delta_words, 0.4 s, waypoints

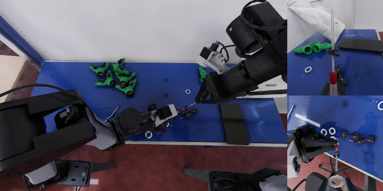R 155 360 160, -39 92 -1, 89 38 25, 22. L 99 471 154, 94 13 32, 30 13 -94, 10. Camera 549, -3 90 43, 100 4 0

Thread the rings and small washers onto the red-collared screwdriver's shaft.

R left 4 down 10 near 3 ccw 1 close 7 L right 0 tipaway 0 close 10
